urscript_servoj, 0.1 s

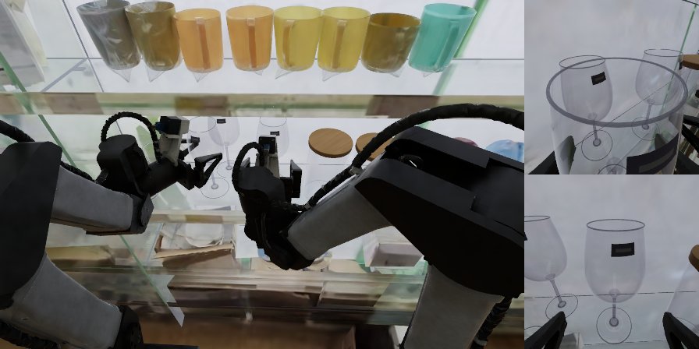R joints 52 102 39 54 55 8, 358 5 116, 99 -6 -9, -6 -100 0, 92. L joints 6 86 26 55 43 5, 379 149 135, 78 -62 -8, -62 -78 -1, 77. Camera -88 0 513, 72 4 -69, 4 -100 -1
servoj([0.9134, 1.7836, 0.6726, 0.9483, 0.9631, 0.1318]) # right
rq_move(2) # right
servoj([0.0965, 1.5086, 0.4451, 0.9537, 0.7589, 0.0847]) # left
rq_move(45) # left

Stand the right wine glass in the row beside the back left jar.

servoj([0.8409, 1.8330, 0.7378, 0.9495, 0.8937, 0.1128]) # right
rq_move(0) # right
rq_move(76) # left
